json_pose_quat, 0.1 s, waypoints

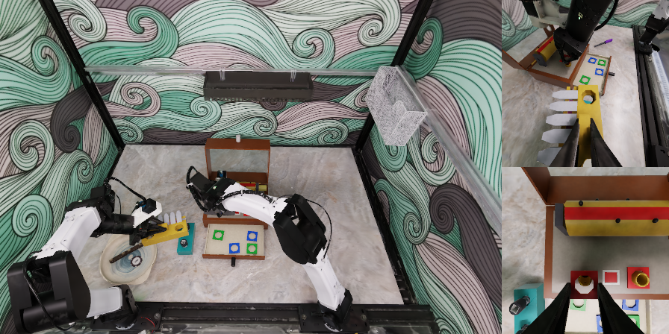R 335 44 103, 47 0 -88, -1 -100 -1, 36. L 223 221 156, 24 -79 -57, -96 -29 1, 14. Camera -172 -52 900, 66 0 -75, 0 -100 1
{"right": {"position": [0.335, 0.044, 0.103], "rotation": [0.005, -0.970, 0.008, -0.245], "gripper": 0.036}, "left": {"position": [0.223, 0.221, 0.156], "rotation": [0.279, 0.714, -0.524, 0.372], "gripper": 0.014}}

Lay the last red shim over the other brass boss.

{"right": {"position": [0.335, 0.044, 0.092], "rotation": [-0.001, -0.970, 0.013, -0.242], "gripper": 0.025}, "left": {"position": [0.223, 0.222, 0.156], "rotation": [0.278, 0.713, -0.526, 0.371], "gripper": 0.000}}
